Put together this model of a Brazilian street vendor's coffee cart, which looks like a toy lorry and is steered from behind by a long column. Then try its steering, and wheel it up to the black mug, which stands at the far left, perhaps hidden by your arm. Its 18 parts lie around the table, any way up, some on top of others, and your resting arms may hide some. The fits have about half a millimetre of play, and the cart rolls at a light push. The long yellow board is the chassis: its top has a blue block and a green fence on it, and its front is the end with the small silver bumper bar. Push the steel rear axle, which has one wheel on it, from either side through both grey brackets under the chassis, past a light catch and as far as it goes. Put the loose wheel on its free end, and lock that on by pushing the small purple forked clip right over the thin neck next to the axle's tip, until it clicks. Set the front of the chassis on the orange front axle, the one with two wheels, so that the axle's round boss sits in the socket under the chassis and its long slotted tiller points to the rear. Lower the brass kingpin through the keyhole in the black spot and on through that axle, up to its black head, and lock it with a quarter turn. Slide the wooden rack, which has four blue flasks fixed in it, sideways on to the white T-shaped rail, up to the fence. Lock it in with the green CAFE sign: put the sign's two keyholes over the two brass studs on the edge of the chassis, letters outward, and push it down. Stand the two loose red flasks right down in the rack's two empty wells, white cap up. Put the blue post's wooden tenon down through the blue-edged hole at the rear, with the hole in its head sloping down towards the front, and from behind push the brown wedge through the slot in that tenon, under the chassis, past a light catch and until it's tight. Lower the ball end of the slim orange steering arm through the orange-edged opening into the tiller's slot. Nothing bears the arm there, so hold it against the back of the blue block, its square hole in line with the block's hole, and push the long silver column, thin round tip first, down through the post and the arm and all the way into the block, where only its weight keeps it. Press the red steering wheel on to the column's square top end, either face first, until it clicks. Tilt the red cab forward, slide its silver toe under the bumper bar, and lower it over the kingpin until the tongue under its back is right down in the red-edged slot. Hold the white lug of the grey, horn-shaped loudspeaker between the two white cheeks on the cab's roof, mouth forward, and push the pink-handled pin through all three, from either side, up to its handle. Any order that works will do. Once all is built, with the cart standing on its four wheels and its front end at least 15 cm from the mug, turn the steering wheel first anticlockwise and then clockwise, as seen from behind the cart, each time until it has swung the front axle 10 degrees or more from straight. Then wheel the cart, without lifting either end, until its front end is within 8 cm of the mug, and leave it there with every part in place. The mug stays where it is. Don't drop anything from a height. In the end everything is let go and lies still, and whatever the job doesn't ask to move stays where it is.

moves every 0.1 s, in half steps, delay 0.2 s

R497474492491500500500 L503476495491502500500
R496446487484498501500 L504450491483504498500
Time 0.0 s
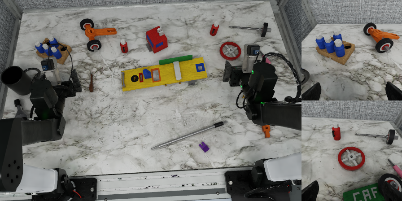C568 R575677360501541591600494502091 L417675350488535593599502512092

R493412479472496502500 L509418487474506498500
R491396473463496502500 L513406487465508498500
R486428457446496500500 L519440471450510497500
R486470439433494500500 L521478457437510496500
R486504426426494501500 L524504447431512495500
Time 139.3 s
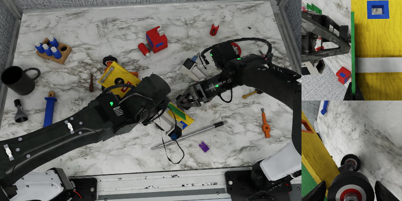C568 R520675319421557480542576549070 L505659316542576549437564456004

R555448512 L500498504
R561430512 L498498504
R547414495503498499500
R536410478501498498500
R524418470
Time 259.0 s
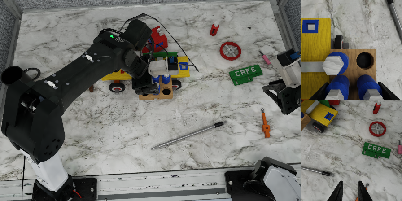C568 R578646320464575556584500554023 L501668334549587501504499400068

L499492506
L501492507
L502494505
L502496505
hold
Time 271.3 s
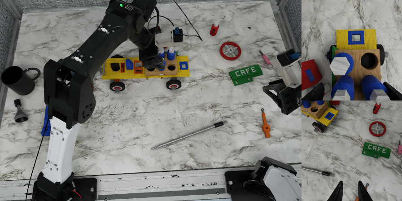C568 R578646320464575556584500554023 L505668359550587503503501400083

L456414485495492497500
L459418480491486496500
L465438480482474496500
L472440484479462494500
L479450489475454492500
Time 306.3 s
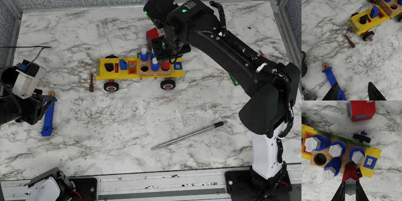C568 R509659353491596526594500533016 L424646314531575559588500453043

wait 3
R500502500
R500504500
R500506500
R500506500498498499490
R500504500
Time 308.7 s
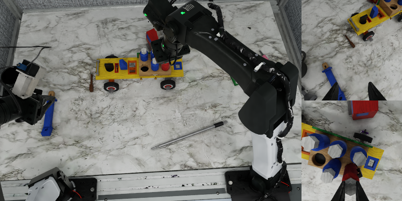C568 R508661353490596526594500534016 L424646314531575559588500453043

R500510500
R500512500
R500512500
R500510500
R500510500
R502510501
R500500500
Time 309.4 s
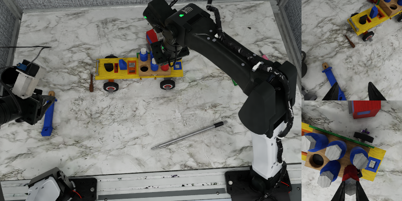C568 R508663353489596525594501535016 L424646314531575559588500453043

R500500500500500500490
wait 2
R500500500500500500517
R502500501500500500517
R500500500500500500515
hold
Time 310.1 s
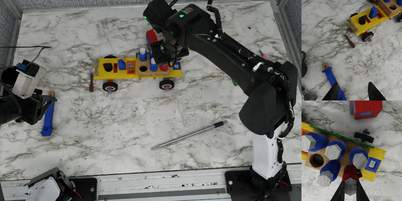C568 R508663353489596525594502535031 L424646314531575559588500453043

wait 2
R504474493
R505450485
R511424483
R514404485505504503500
R530422511507516504500
R547448535508526502500
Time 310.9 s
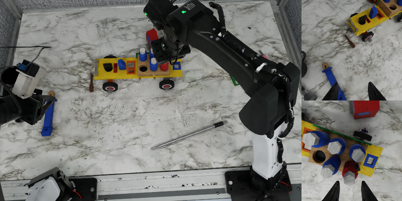C568 R508656353488596526594502535032 L424646314531575559588500453043

R550464543509528500500
R557478560512534499500
R556494568513536497500
R556502572513538497500
R556502580514538498500
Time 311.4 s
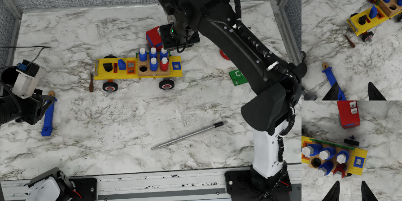C568 R516651360492595530598502521032 L424646314531575559588500453043

R559500583518540500500
R558498585518540500500
R542490563518530500500
R542494563518528500500
R549498563516530499500
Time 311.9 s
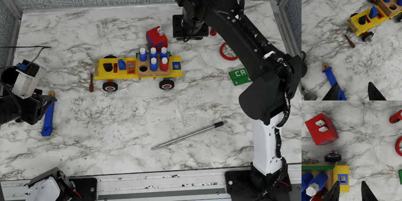C568 R526656372500594534600500501032 L424646314531575559588500453043

R558504571516534499500
R548504560514528498500
R554504558515528496500
R556500559517530497500
R563504567519532498500
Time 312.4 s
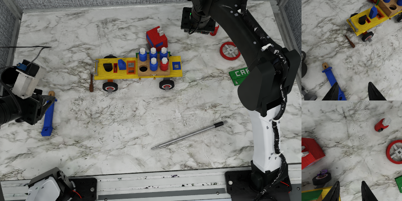C568 R535660382506593537599499485032 L424646314531575559588500453043

R548500555516526499500
R557504555517528497500
R558504558517528497500
R561506562519530498500
R552504553517526497500
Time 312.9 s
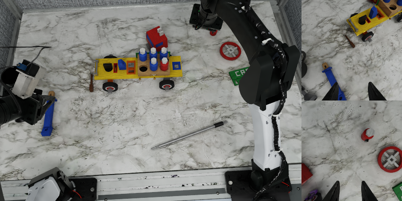C568 R546666390513591539595499470032 L424646314531575559588500453043

R547504546515522496500
R538500541515518496500
R532498538515516496500
R530498535514514498500
R529494532513512497500
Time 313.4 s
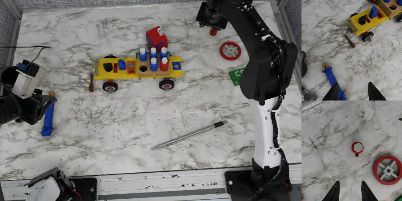C568 R553672397518590540592500460032 L424646314531575559588500453043

R526494529513512497500
R525496526511512496500
R522494524511510496500
R522494524509510496500
R523492525509510496500
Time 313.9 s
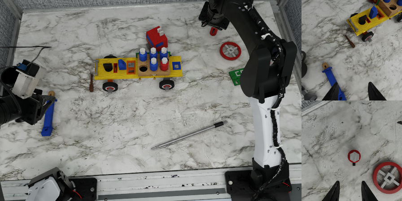C568 R556674400519589541590500456032 L424646314531575559588500453043

R521488521511510496500
R517484515508508497500
R514482512508508497500
R513482511508506497500
R511482510508506497500
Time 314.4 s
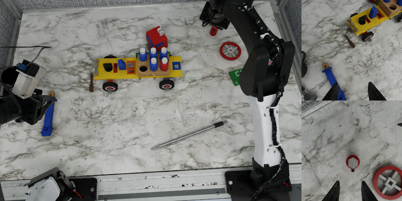C568 R558676401520589542589501455032 L424646314531575559588500453043

R511482510508506497500
R512482508506506496500
R508484506506504496500
R506486505
R501492503
R499492502
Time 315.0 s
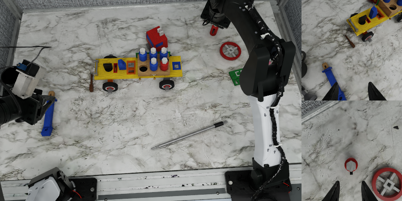C568 R559674403523587543588500453032 L424646314531575559588500453043

R498494499
R498494499
R498494499
R498494499
R498494499
R498496499
R498494499
R498496499
R498496499
R498496499
R498496499
R498496499
R498496499
R500496500
R504510506499502502500
R508522515
R506522514
R509534518
R507550517
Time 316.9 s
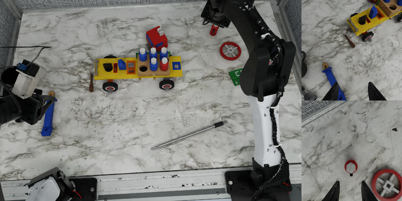C568 R560672404523586545588502452032 L424646314531575559588500453043

R507558517495502502500
R505562518493502501500
R503558513493500501500
R504556511493500501500
R505556507493500501500
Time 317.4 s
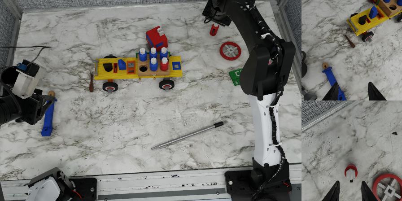C568 R561674406523586546587502451032 L424646314531575559588500453043

R506562510493500501500
R504564509491500500500
R503566504488498501500
R501562503488498501500
R501552503490498502500
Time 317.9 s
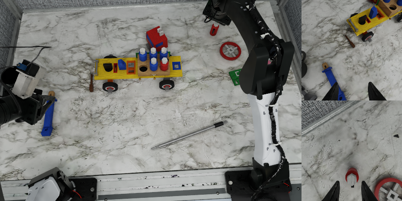C568 R562676408524585547587503451032 L424646314531575559588500453043

R499546502491498500500
R499546502491498500500
R499544497491498500500
R500530496493498501500
R501510498
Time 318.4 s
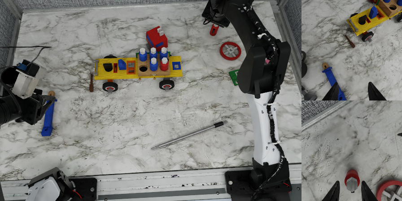C568 R562680408524586545587502451032 L424646314531575559588500453043

R501502498
hold
hold
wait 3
R499502497500500500467
R499502497500500500467
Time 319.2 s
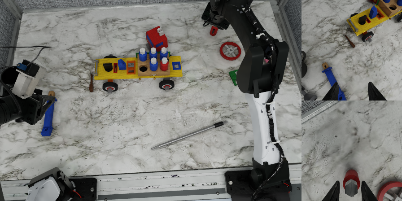C568 R562682408523587544587502451032 L424646314531575559588500453043

R499500497500500500484
R499500497500500500484
R499500497500500500484
hold
hold
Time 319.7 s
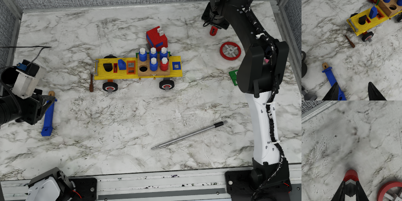C568 R562682408523587544587502451016 L424646314531575559588500453043

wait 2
R494476486
R488450474
R482418469504502502490
R478386467509504504490
R467348472521504508490
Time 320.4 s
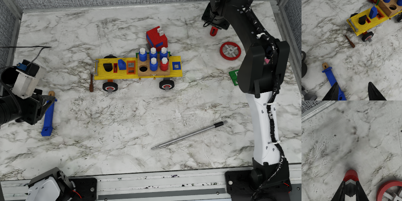C568 R562682406523588541587500451016 L424646314531575559588500453043

R474362485523504507490
R472348488530504508490
R469342482530506511490
R460332473530506511490
R466354479527504509490
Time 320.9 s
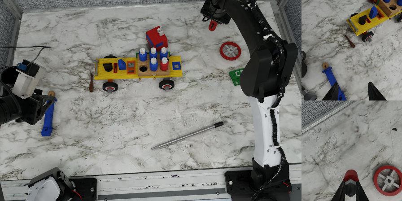C568 R557666402520586547587506451016 L424646314531575559588500453043

R462348468529502510490
R464348455529502510490
R455340442530502512490
R465370454525502508490
R461374449524500510490
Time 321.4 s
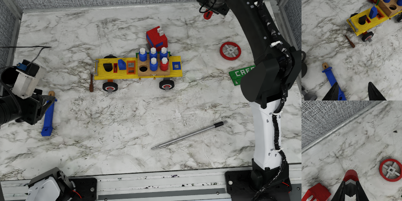C568 R548647398514581556587517454016 L424646314531575559588500453043

R454384439521498508490
R440378423520496510490
R438374418521494511490
R443378418521492512490
R457394425519494512490
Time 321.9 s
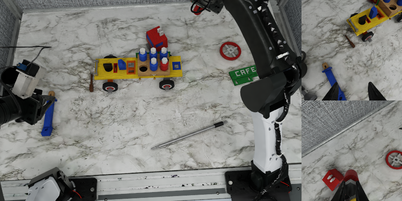C568 R535632387507578562589524461016 L424646314531575559588500453043

R481420448516500508490
R479432452514498507490
R469438446513496506490
R455434437513492506490
R468438448513494506490
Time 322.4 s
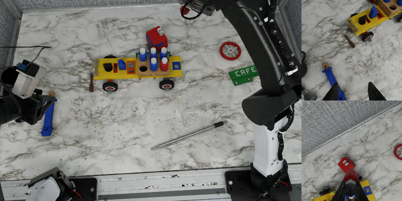C568 R524621375498575567590530469016 L424646314531575559588500453043

R469434446513494506490
R467432446514492507490
R458430437514490507490
R469438449514492507490
R467456454511490505490
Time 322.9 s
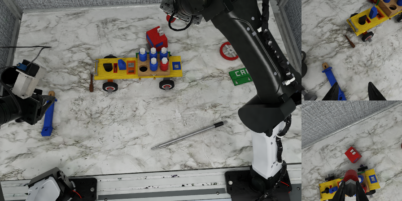C568 R512619365491575566593530479016 L424646314531575559588500453043

R467472459508490502490
R455488455505488498490
R463484466506490501490
R464502473504490497490
R468520484502492492490
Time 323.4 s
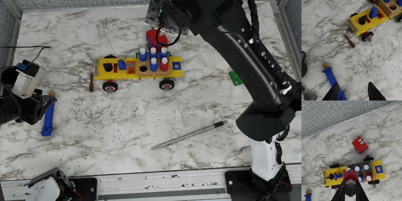C568 R502620356485576563595528489016 L424646314531575559588500453043

R461534485501490489490
R464520491504492493490
R463540497501492489490
R468556506497492487490
R468572506495492484490
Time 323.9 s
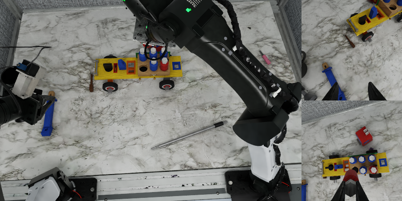C568 R496627351485579559597522495016 L424646314531575559588500453043

R472554506497492487490
R473554505499492488490
R477552506498492490490
R479554507498494490490
R479544510500494491490
